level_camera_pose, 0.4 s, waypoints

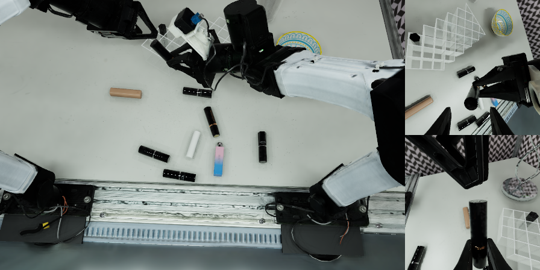R -55 544 396, -88 40 26, 30 3 95, 19. L -110 480 413, 62 77 16, 74 -50 -46, 47. Camera 699, 1 92 38, 100 -1 0
R486636349412540526530503595019 L472620353562577516574450454047

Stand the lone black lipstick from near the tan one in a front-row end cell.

R487631349410534527529500596005 L476620351568572517569445453047
